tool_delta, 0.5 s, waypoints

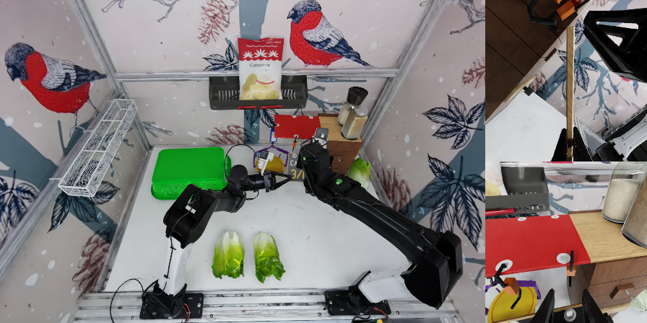R 242 558 539, 26 25 93, 96 -1 -27, 28. L 159 662 493, 99 -13 6, -5 -69 -72, 5. Camera 884, -1 75 66, 100 1 0

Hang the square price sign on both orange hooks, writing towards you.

R503501506499501502499 L500500500500500500495
